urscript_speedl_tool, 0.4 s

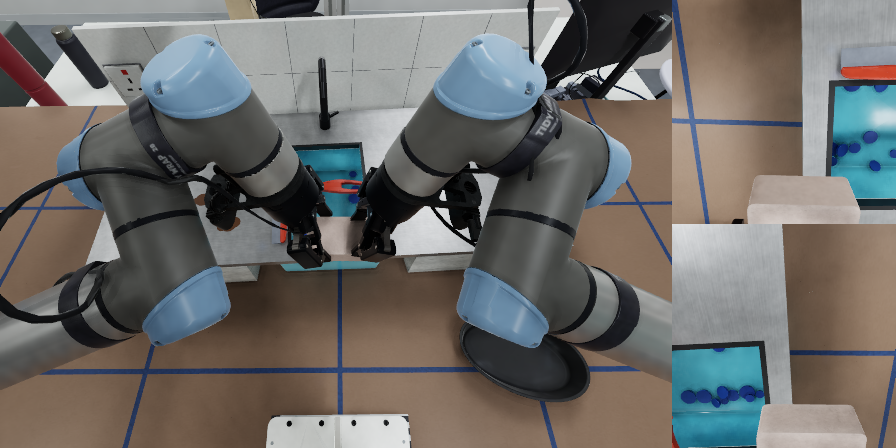R 31 456 231, -34 94 0, 0 0 -100, 58. L -20 456 230, 34 94 -1, 0 0 100, 80. Camera 700, -1 87 49, 100 1 0

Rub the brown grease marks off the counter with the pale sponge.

speedl(in_tool([0.000, 0.000, 0.000, 0.00, 0.00, 0.00]), a=5) # right
rq_move(200) # right
speedl(in_tool([0.000, 0.000, 0.000, 0.00, 0.00, 0.00]), a=5) # left
rq_move(142) # left
